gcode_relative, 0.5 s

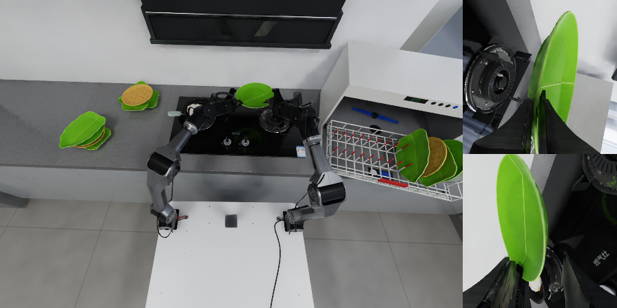R 405 -155 241, 72 34 -60, -54 -27 -80, 40. L 460 -28 199, 62 -67 -41, 33 -25 91, 6. Camera -177 6 865, 48 0 -88, 1 -100 1

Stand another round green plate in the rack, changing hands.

T1 G91 G1 X12.3 Y-1.8 Z-14.8 A-0.7 B-0.7 C1.2 S40.4
T2 G91 G1 X0.0 Y0.2 Z-0.3 A0.2 B0.0 C0.0 S0.0
